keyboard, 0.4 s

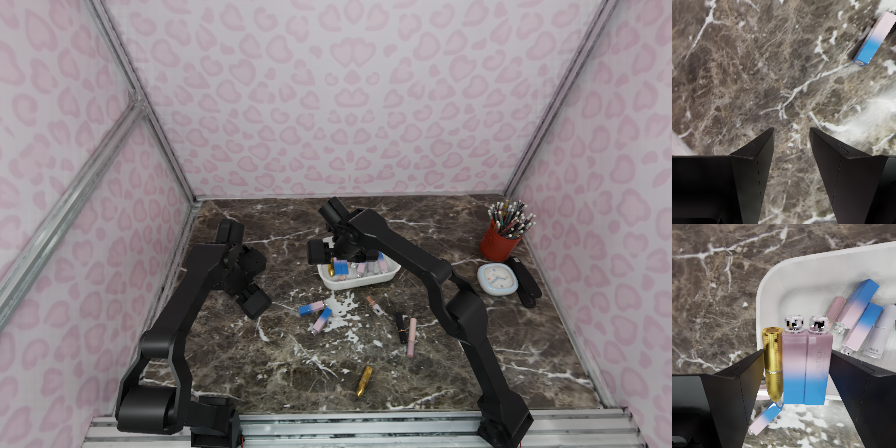R -2 775 515, -25 93 28, 96 20 18, 50. L -234 753 405, 1 97 25, 72 17 -67, 32. Camera 884, 0 77 64, 100 0 0

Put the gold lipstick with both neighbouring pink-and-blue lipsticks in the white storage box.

R> d1 r8 w37 i5 q1 j2 x41 L> x1
